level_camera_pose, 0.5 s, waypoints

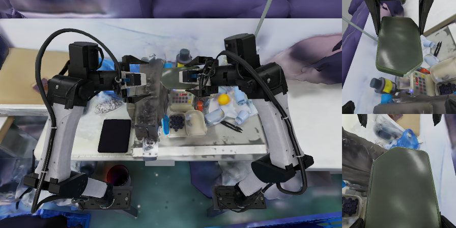R 53 475 427, -75 51 41, -3 -65 76, 72. L -82 468 416, 87 36 35, 3 66 -75, 92. Camera 930, -1 85 52, 100 1 0
R513619357425551541497435576072 L480617354587536535503566425092

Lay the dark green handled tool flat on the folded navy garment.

R513618356424550542497434575058 L493618356585536539503570428092
